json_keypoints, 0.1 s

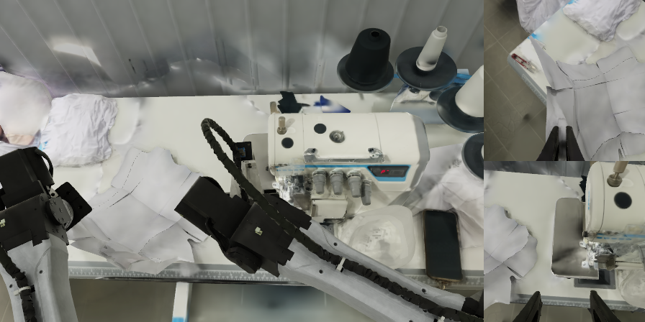R 269 46 248, 66 3 -75, 8 -100 3, 49. L 241 397 240, 37 42 -83, 73 -68 -2, 9. Camera -7 -1 866, 50 9 -86, 4 -100 -8
{"right": {"points": [189.5, 42.9, 338.3, 266.0, 80.5, 247.1, 271.4, 11.9, 249.4]}, "left": {"points": [197.1, 346.6, 339.8, 251.5, 387.3, 239.9, 230.4, 407.0, 240.6]}}

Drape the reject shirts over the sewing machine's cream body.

{"right": {"points": [198.4, 74.2, 328.3, 280.5, 110.2, 241.9, 284.0, 44.2, 243.0]}, "left": {"points": [205.2, 367.3, 354.3, 269.4, 404.2, 259.3, 257.4, 420.2, 259.5]}}
